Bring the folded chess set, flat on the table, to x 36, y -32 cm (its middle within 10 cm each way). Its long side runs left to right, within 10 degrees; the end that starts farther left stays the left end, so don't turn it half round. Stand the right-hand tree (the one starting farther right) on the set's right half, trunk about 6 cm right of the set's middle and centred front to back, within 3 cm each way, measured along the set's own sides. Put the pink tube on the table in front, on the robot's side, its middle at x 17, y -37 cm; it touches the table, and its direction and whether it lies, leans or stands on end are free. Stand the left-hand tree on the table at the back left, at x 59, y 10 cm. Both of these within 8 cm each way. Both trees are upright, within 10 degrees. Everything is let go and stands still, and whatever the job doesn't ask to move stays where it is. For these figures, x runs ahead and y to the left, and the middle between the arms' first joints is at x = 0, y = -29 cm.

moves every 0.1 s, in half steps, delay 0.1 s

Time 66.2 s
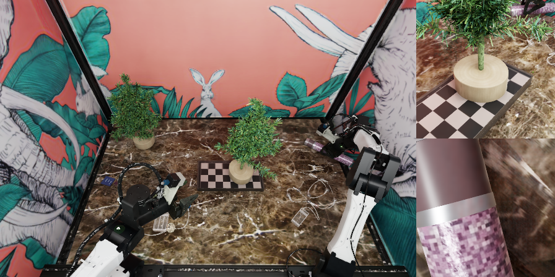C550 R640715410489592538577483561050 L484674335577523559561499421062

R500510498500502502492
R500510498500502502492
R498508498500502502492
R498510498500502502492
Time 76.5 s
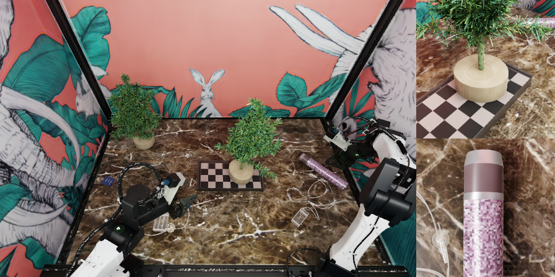C550 R628694383473591533574497568062 L484674335577523559561499421061

R497520495493502503500
R497514495495502503500
R497512495
R496512497
R489528504
R484546512
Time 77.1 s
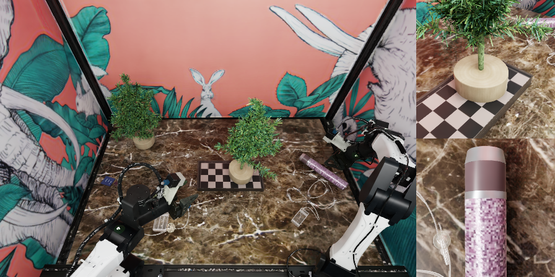C550 R628695383473591532574499567062 L484674335577523559561499421061

R474570522
R469584529
R469572529
R474562526
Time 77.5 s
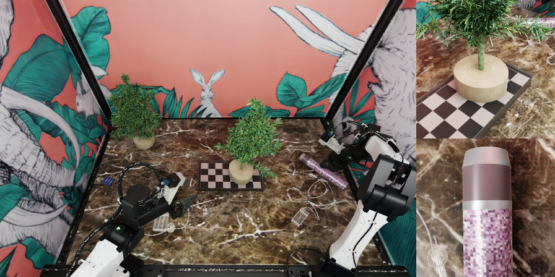C550 R624705385471591530574502567062 L484674335577523559561499421061

R482552523
R485552520
R486546514
R486544510
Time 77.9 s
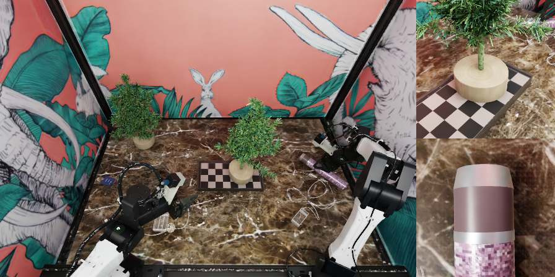C550 R622711389471591531575501567062 L484674335577523559561499421061

R489538506
R489538504
R488538502
R488536502
